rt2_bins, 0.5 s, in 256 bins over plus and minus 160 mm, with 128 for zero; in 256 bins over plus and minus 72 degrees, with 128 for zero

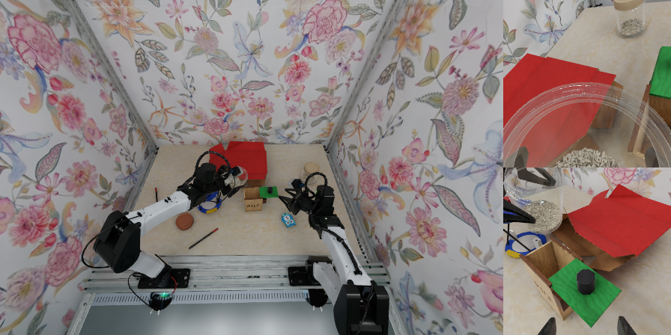R 284 -198 188, 65 69 -33, 73 -69 -1, 45. L 366 9 197, 58 -69 -44, -81 -47 -34, 86. Camera -121 -50 881, 63 -1 -78, -2 -100 0

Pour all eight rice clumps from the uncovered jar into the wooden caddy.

0 128 128 128 128 128 128 132 130 128 122 194 101 128 54
